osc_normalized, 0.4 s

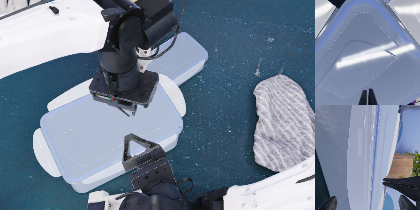R 143 35 84, 82 42 -39, 32 22 92, 75. L 228 51 100, -5 -6 -100, -30 -95 8, 0. Camera -129 -3 731, 50 1 -86, 2 -100 0

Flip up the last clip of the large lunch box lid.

[0.024, 0.063, 0.209, 0.177, -0.039, -0.033, -0.67, 0.000, 0.000, 0.000, 0.004, 0.005, 0.000, 1.00]
